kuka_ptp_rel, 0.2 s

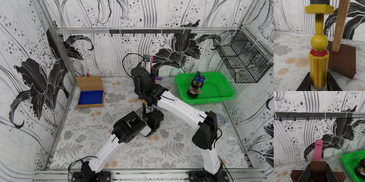R joints 49 117 118 -14 62 13, 460 9 381, 97 -23 -10, -23 -97 -1, 25. L joints -51 144 76 51 -66 -16, 449 6 42, 96 27 -8, 27 -96 0, 24. Camera -143 68 919, 63 0 -78, -1 -100 0

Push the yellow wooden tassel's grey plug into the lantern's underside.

R: GRIP(0.0)
L: PTP_REL {A1 0.34, A2 0.09, A3 0.14, A4 1.14, A5 0.20, A6 0.83}
L: GRIP(0.0)
